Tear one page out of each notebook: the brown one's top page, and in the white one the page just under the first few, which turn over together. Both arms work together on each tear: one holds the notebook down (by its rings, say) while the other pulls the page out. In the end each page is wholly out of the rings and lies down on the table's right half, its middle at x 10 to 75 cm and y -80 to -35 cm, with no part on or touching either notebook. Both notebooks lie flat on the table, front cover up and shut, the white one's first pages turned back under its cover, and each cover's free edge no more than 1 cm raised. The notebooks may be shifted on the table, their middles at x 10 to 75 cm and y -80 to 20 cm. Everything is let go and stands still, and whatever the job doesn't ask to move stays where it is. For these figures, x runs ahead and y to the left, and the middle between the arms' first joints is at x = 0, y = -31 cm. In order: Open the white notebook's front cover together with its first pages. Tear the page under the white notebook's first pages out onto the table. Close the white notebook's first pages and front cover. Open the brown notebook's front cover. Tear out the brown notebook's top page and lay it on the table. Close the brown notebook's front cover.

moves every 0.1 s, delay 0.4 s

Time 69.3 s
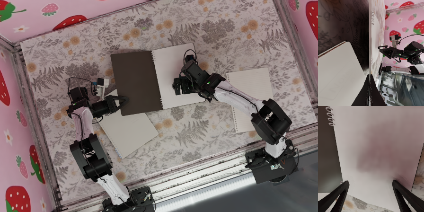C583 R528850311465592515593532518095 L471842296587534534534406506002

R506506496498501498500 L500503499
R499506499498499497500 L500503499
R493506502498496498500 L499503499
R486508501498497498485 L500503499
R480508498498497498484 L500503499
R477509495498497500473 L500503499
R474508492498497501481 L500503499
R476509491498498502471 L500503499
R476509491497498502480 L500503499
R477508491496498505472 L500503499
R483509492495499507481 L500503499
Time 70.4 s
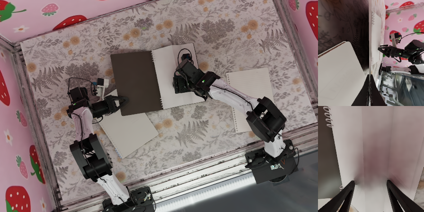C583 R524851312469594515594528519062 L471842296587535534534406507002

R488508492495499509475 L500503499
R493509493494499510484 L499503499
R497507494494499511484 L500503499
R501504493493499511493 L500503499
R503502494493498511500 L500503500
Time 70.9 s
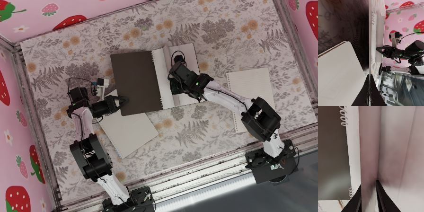C583 R515852311460590514590537520012 L471842296587535534534406507002

R503500493494497511500 L500503500
R506499494494497510500 L500503499
R510498495495497508500 L499503500
R518497497496497504500 L499503500
R526496498497497501500 L500503500
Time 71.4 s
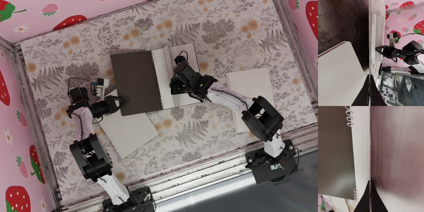C583 R515853311446583511583552518002 L471842296587535534534406507002

R537491501498497496500 L500503500
R545486503498498493500 L499503500
R543476502499498488500 L499503500
R541467501501498485500 L499503500
R537457501502498481500 L499503500
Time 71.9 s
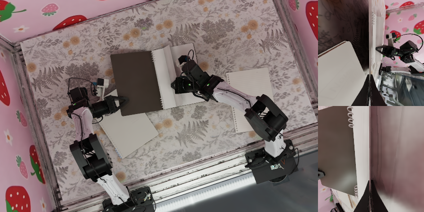C583 R521852312441580509580557517002 L471842296587535534534406507002

R531447504505497480500 L499503500
R519454504505497487500 L499503500
R513466501504497493500 L499503500
R509479498502498497500 L499503500
R503481499 L499503500
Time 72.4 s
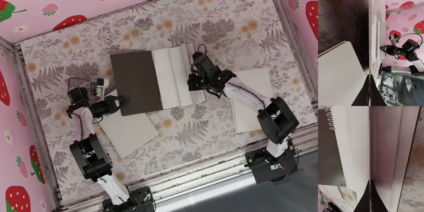C583 R535845314460591510591538517002 L471842296587535534534406507002

R498480501502498503500 L499503500
R496478503503498504500 L500503500
R494479504503498505500 L499503500
R494481504503498504500 L499503500
R495489503502499503500 L499503500
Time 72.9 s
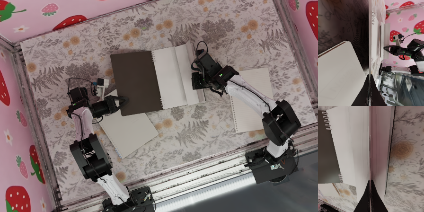C583 R539843313467594509594531518002 L471842296587535534535406507002

R497497500 L499503500
R499502498 L499503500
R499502498 L499503500
R499502499 L499502500
R500502499 L500503500
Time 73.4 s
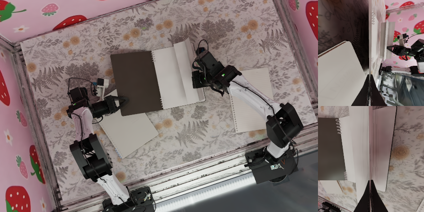C583 R538837314464593512592533520002 L471842296587535534535406507002

R500502499 L499503500
R500502500 L499503499
R500502500 L499502500
R500502500 L499502500
R500502500 L499502500
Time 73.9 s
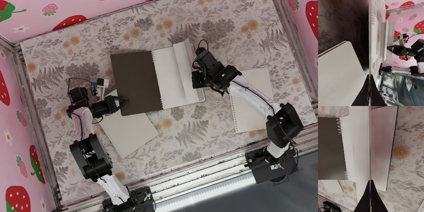C583 R538837314464593511592534520002 L471842296587535534535406507002

R500502500 L499502500
R511501507500501497500 L503494501498500507499
R521499515501502494500 L506485502497500513499
R532498523501502492500 L507480502497500517499
R537496528502502492500 L508479502496499518499
R537497527502501491500 L508482502497499515499
R538501525501500490500 L509484502497499514499
R538503524500499489500 L510484502497499514499
R538505524500499490500 L510484502497499514499
R540508524499499489500 L511485503496499514499
R540509524499499489500 L512485503496498514499
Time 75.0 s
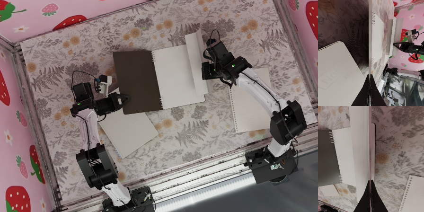C583 R550834324469594515594528516002 L473836297578554532553416510002

R538508523499499489500 L512486502496498513499
R538509524499499489500 L513487501495498513499
R539510524499499489500 L514488501495498512499
R538511523499499489500 L513489501495498512499
R539512523499499489500 L514490500495498512499
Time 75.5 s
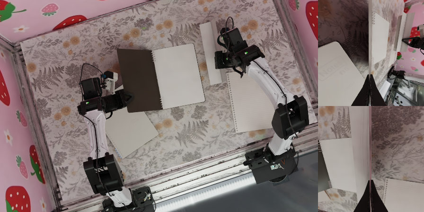C583 R564834335477596517597521515002 L478830298566569529569429513002

R539513524499499489500 L515491500495497512499
R537513524499499490500 L514492500495497511499
R537515525498500490500 L515492500495497511499
R537517526498500490500 L515493500495497510499
R535517525498500490500 L515494500495497510499
